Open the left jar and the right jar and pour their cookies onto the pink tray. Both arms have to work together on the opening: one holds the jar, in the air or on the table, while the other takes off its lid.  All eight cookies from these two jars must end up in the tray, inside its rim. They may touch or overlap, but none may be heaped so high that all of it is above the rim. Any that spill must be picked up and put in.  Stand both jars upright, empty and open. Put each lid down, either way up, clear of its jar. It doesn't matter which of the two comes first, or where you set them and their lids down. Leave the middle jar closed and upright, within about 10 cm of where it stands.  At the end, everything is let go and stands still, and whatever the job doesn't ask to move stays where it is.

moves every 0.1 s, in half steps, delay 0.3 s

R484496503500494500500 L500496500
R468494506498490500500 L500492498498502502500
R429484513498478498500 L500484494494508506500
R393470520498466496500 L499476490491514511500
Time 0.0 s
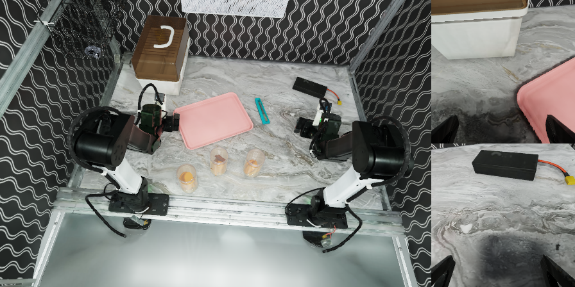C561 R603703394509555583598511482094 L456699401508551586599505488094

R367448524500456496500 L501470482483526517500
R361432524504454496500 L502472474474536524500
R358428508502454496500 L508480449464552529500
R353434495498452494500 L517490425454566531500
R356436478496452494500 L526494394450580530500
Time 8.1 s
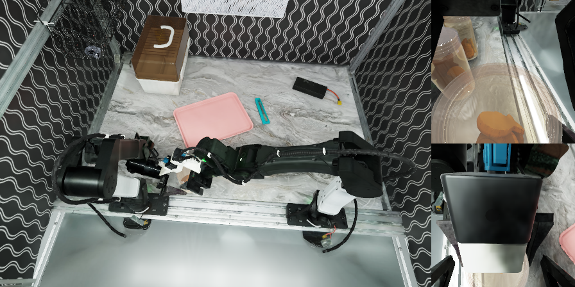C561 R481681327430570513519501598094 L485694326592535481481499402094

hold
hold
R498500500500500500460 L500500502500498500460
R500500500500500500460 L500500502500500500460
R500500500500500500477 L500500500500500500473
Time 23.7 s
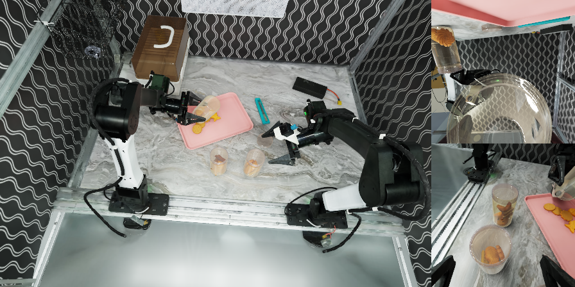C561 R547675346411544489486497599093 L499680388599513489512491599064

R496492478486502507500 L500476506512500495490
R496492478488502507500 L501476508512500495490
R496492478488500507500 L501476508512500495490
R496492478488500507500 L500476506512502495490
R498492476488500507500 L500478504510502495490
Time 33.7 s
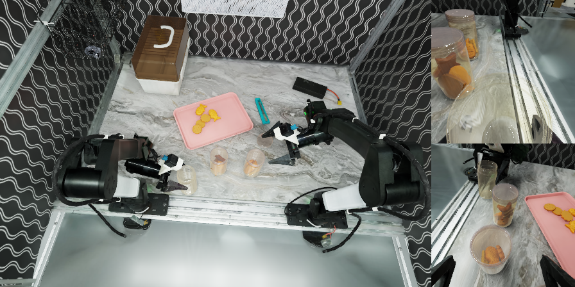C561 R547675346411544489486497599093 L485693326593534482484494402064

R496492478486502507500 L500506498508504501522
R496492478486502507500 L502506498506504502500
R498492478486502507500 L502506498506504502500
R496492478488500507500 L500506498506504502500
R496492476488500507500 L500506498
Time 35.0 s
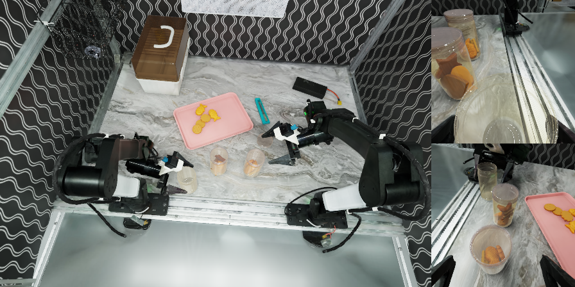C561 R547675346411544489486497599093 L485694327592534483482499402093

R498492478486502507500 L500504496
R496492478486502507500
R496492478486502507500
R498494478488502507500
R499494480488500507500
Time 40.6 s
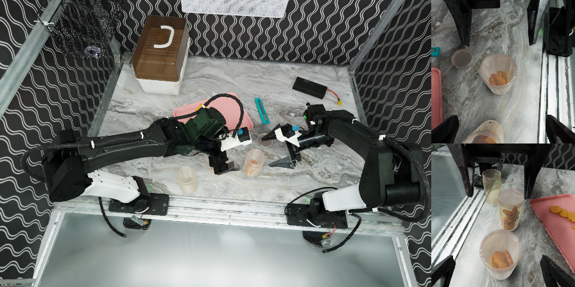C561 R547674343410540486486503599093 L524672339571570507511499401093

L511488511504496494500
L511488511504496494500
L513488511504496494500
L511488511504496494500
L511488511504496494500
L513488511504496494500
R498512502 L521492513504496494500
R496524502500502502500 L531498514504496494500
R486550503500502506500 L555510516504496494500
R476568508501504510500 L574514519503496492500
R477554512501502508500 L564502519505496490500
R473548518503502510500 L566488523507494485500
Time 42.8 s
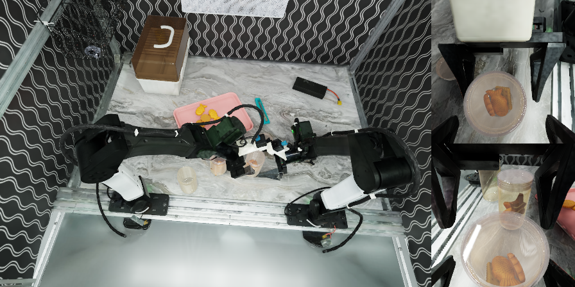C561 R541693341406530487488504599093 L537684341569572507511498401093

R488516507 L537474517505496488500
R490516507 L535476517505496488500
R492512507 L531474516505496488500
R494506506 L529472516505496488500
R494506504 L527472514505496488500
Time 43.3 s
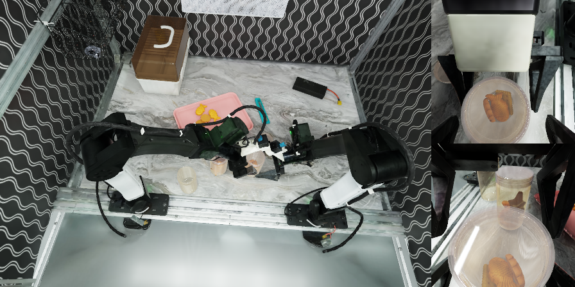C561 R539695341405529488488503599093 L539686341569572507511498401093

R494506502 L525472514505496490500
R494506502 L525474514505496490500
R496506502 L525474514505496490500
R496506502 L525474514505496490500
R496506502 L525474514505496490500
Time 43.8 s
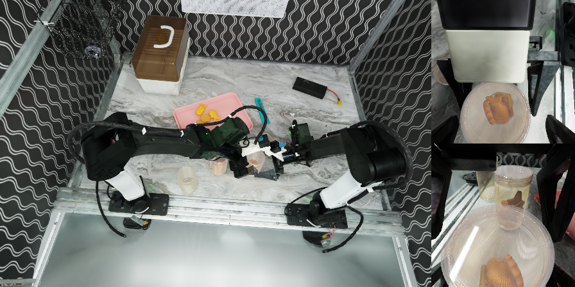C561 R539696342405528488488502599093 L540686341569572507511498401093

R496506502 L525474514505496490500
R496506502 L525474514505496490500
R496506502 L525474514503496490500
R496506502 L525474514503496490500
R496504502 L525474514503496490500
L525474514503496490500
L525472514505496490500
L521476513503496490500
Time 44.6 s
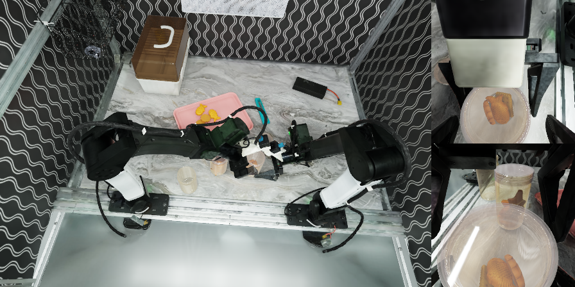C561 R539696342405528488488503599093 L540686341569572507512499401093

L513484509503498492500
L508490505
L506492506
L506494504
L504494504
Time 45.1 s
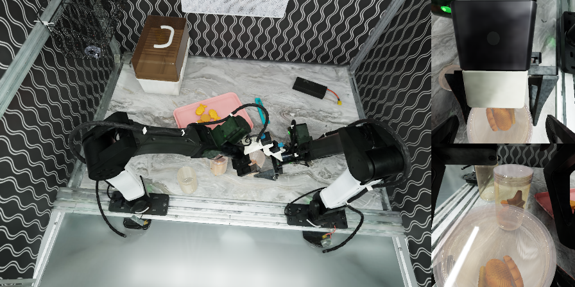C561 R538696342405528488488503599093 L542683342572569509513499401093

L504496504
L504496504
L504496504
L504496504
R502500500500500502460 L504496504502498498460
R502500500500500502460 L504496504502498498460
R500500500500500502473 L502498502500498500478
R500500500502500500484 L502498502500500500488
R502500500502500500484 L502498502500500500488
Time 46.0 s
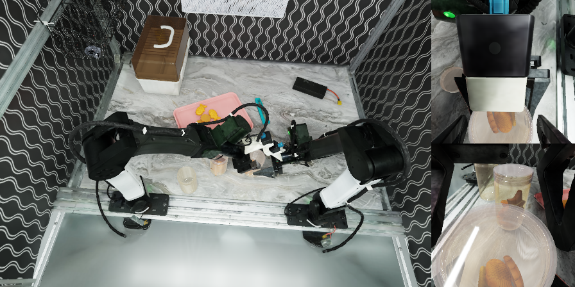C561 R538696342405528488488503599069 L543683343572568509513500401069

R502500500502500500484 L502498502500500500488
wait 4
L502494502
L502490502
L500478502
L500464502
L488448499
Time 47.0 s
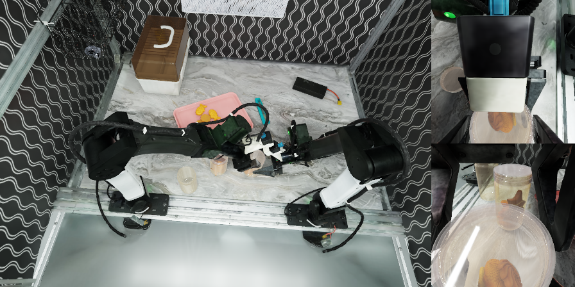C561 R538696342405528488488503599064 L543683343572569509513500401064

L478432498
R500494506498502500490 L450422500504500496490
R501488508 L426424503504498498490
R498472530482508499490 L408454531502490502490
R498454554468512498490 L404486553500486504490
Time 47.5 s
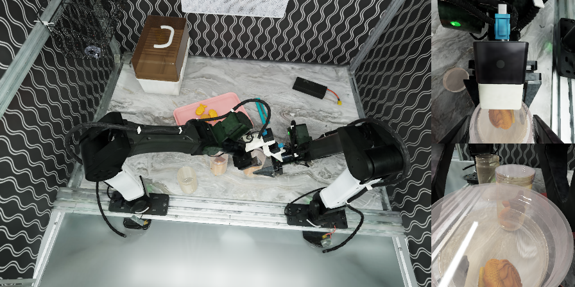C561 R538696341405528487487503599064 L542677342572569509513499401064

R495442591446520498490 L402528583499478508490
R494440611428526497490 L399560596495476512490
R488458609408526499490 L397568598495474510490
R483474601394524498490 L399562596496476506490
R470484590390520498490 L396562588498476504490
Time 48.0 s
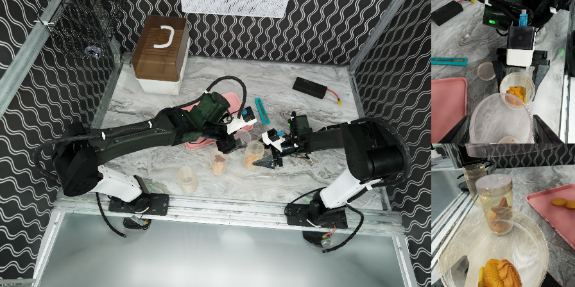C561 R538691350404527489493517598064 L527668355572566521527501404064

R460484585390516500490 L394558584500476502490
R443486570390510500490 L387556572502476500490
R426490559390504498490 L385554567502478500490
R413494540391498496490 L380556553502478498490
R408494529395496492490 L377558545502478498490
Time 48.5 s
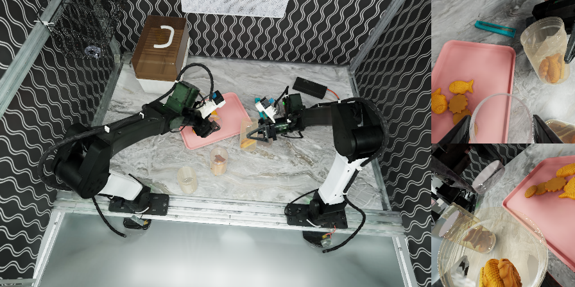C561 R534689371404526489510568572064 L504679378561570536551500414064

R423490518403498491490 L372560529504478498490
R439486514411500490490 L371558519504480498490
R465482515423504490490 L372560503506480498490
R479480518431508489490 L375560491508482495490
R485480517435508491490 L400562479508488495490
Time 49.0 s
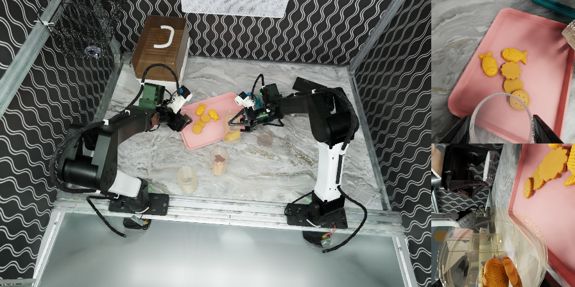C561 R518691379406521475517597520064 L476690391550571549571499429064

R487482517437508491490 L422560478508492495490
R487480521439508490490 L463550481508502497490
R488478523441510490490 L487544487510506497490
R490474523441510490490 L503532490510508497490
R490470525441510490490 L505524492508508497490
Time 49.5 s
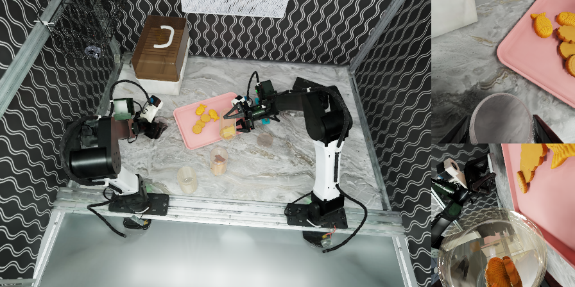C561 R515689382406520473526594479064 L451703390541571558583498444064

R490464531439512490490 L505512492506506498530
R492460533435512489490 L505504492506506498531
R496458534427514487490 L505498488504504498521
R497456536421516486490 L507496481
R502464532414518482490 L507470479
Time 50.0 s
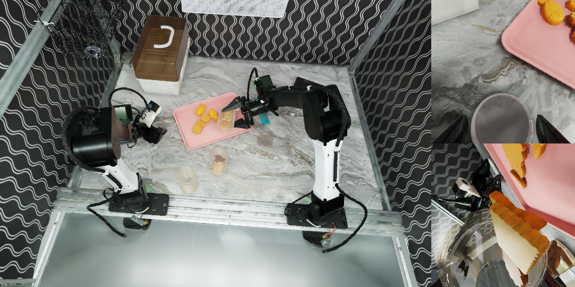C561 R514686385406519473531578446064 L450708391541569560582500443083

R508472531410520482490 L507444479
R510480527419518484490 L507428481
R510486523427516485490 L505430486496504496500
R505488518445512492490 L506464477492504497500
R501490514462508495490 L508494471488504495500
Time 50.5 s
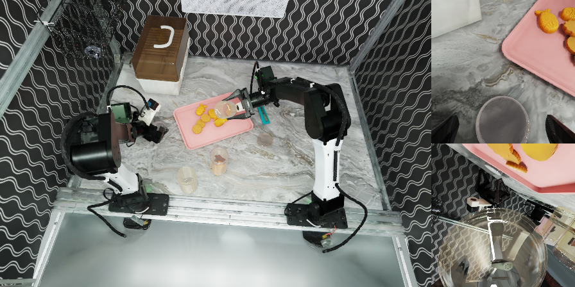C561 R514680391405518476530543415064 L450702391541567562582502443093

R499492510478504500490 L508510469488504495500
R499492510488502503490 L506508477492504497500
R499492510494500502490 L505502484496504496500
R499492510 L503500486
R499492510 L503498488
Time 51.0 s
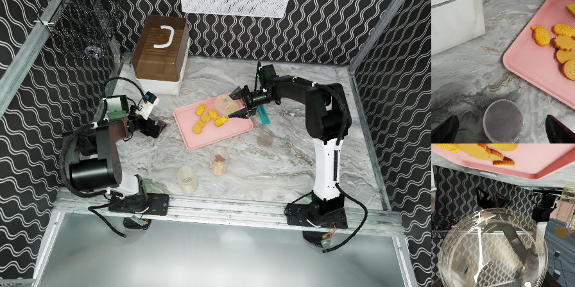C561 R515679392405519477526515405064 L450695391541568561582501443093

R499494510 L503496490
R499494510 L505496490
R499494512 L505496490
R499494512502500506490 L505496490
R499494512502500506490 L505496490
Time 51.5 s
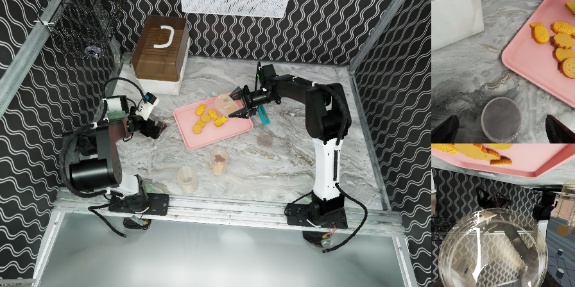C561 R515679392405519476526512404064 L450696390541569560582500443093

R499494512502500506490 L505496490
R499494512502500506490 L503496492
R499494512502500506490 L502496494
R499494512502500506490 L502500496
R499494512502500506490 L502502496
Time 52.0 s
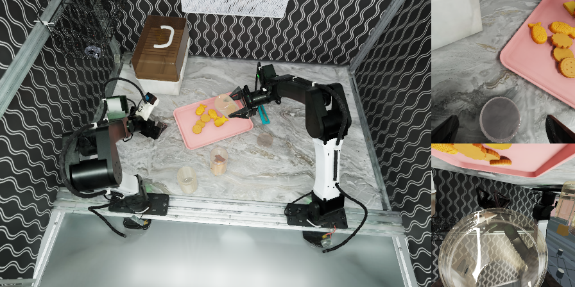C561 R515679392405519476526512404064 L450696389542568559582499443093

R499494512502500506490
R499494510
R499496508
R498494506
R498494504
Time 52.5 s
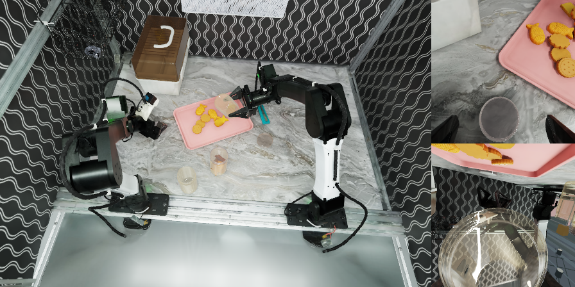C561 R515679393404518477526513404064 L450695389543568559581499442093

R498496504
R498496502
R498498502
R498498502 L500502496
L500502496
L500504496
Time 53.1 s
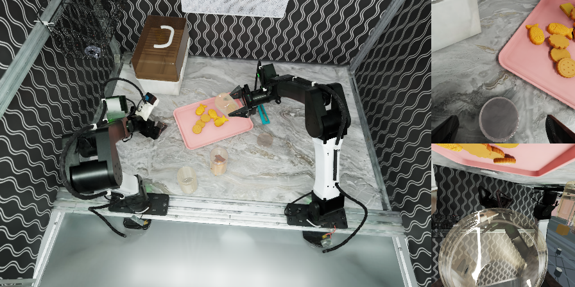C561 R515678393404517477526514404064 L450695389543568560581499442093

L502504498
L502504498
R502498496512498503490 L502504496
R507498489525496506490 L502504498
R516498473557492512490 L502504498
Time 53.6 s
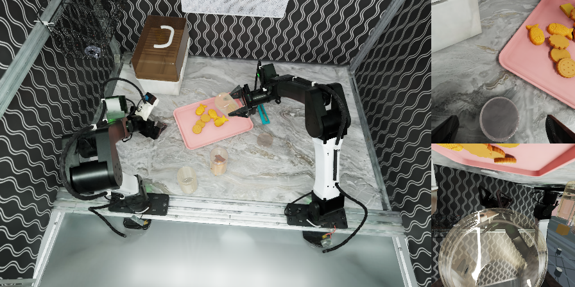C561 R515678393404517477526514404064 L450695389543568560581499442093

R525498454586488518490 L502504498
R534492439612484522490 L502504498
R536474437636482526490 L502504498
R536468439651480529490 L502504498
R536478437656478527490 L502504498
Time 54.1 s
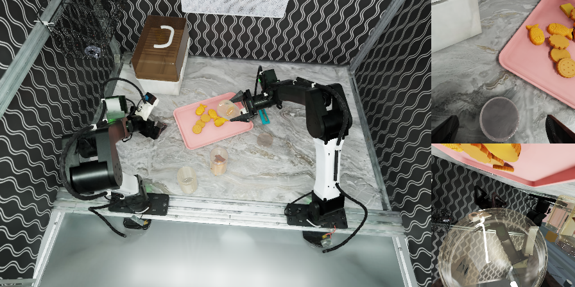C561 R518682389404517476528534410064 L450695389543568560581499442093

R533490435658478525490 L502504498
R535500431658478523490 L502504498
R535504429658476523490 L500504498
R535506429660476521490
R533510429660476521490
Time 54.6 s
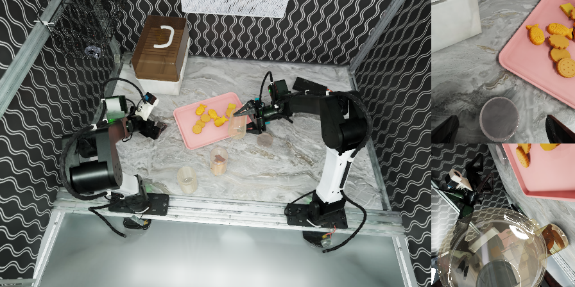C561 R525680374404518478524591466064 L450695389543568560581499442093

R535514425658474519490
R533518425660474517490
R533522425660474517490
R531528424653474515490
R529532430647474513490
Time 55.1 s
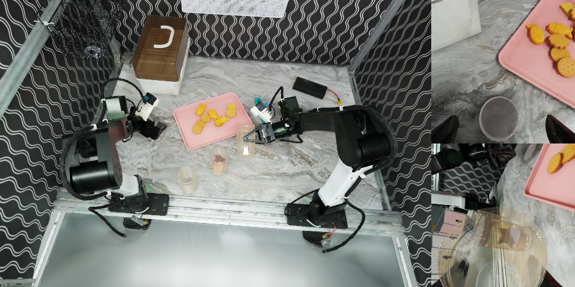C561 R531683358404521481509586550064 L450695389543568560581499442093

R522540448621478509490
R517546463597484505490
R511546481566490501490
R507546491542494499490
R504538498524498496490
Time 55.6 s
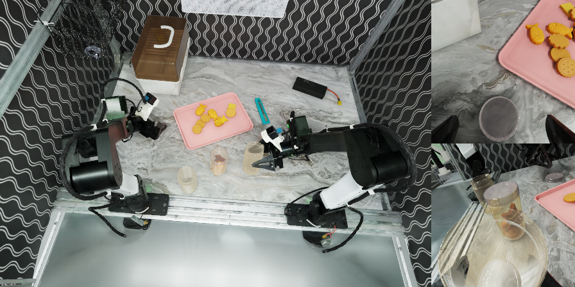C561 R537689343404524484491526596064 L450695389543568560581499442093

R504530496516500495490
R506518494510502495530
R506514494508502495530
R505514492504502494521
R505516490502502494500
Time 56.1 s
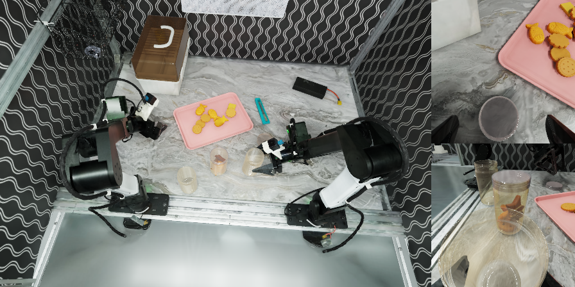C561 R537695343404525486487505599068 L450695389543568559581499442093

R505516488500502494500
R505516488500502494500
R505516488500502494500
R505516488498502494500
R505516488498502494500
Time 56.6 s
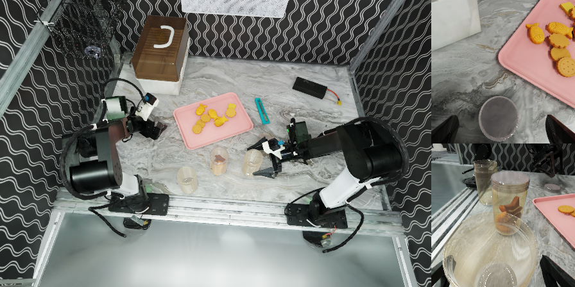C561 R537695343404525487487501599092 L450695389543568559581499442093

R505516486497502492500
R507516485497502492500
R507516485497502492500
R505516486497502492500
R505516486497502492500
R505514486498502494500
R505514488498502494500
R505514488498502494500
R505514488498502494500
R505514488497502492500
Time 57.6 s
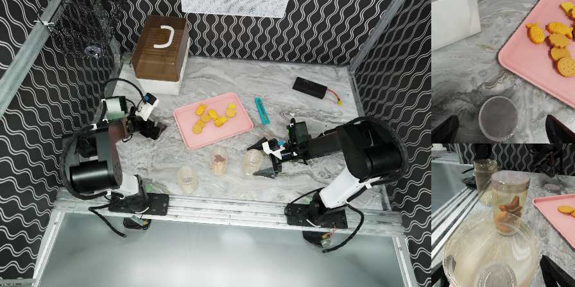C561 R537695343404525487487501599092 L450695389543568559581499442093

R505514488497502492500
R505514488497502492500
R505514488497502492500
R505514488498502494500
R505512488498500494500
R503506492
R502504496
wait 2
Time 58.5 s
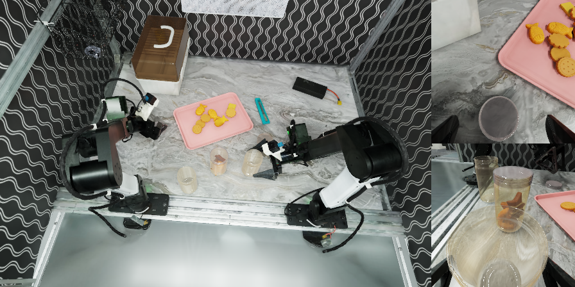C561 R538696342405527487487503599092 L450695389543568559581499442093

hold
R504492502
R506482502502500496500
R516456505503502492500
R523430508505502488500
R534410506505500484500
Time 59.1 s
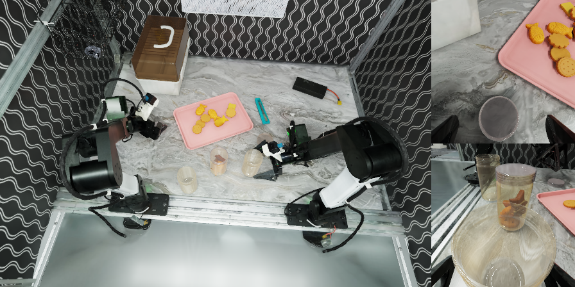C561 R538697341405528486487504599092 L450695389543568559581499442093

R542404495499498480500
R543420483491498481500
R538438469487496483500
R523466464485496487500
R514482469487496491500
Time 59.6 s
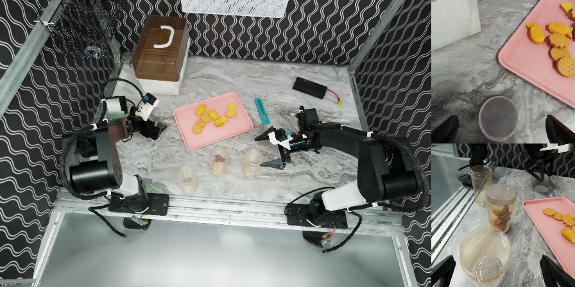C561 R543681347407535491489495599092 L450695389543568559581499442093

R506490477492498495500
R505492490
R504490496
R502490498
R502488500
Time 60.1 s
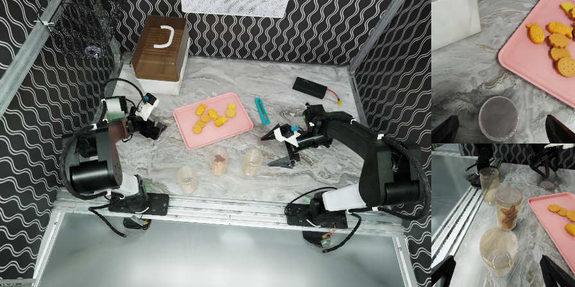C561 R547676344409540487487503599092 L450695389543568559581499442093

R502488500
R502488500
R500488500
R500488502
R500488502
R500490502
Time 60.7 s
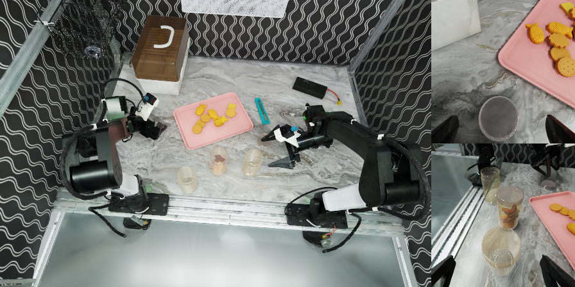C561 R547676343410541487487503599092 L450695389543568559581499442093

R500490502
R500490502
R500490502
R500490502
R500490502
R500492500
R502496498
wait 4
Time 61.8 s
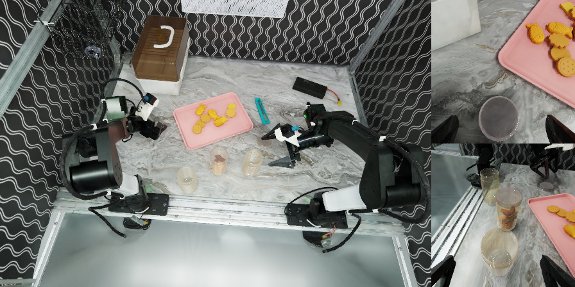C561 R547675343410541488487501599092 L450695389543568559581499442093

hold
hold
hold
hold
hold
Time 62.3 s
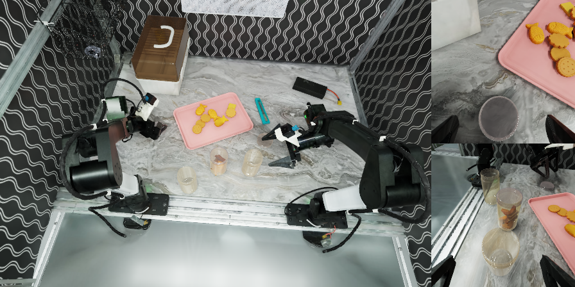C561 R547675343410541487487503599092 L450695389543568559581499442093

hold
hold
hold
hold
hold
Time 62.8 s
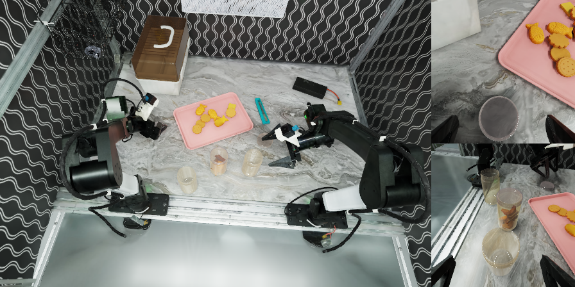C561 R547674343410541487487503599092 L450695389543568559581499442093

done
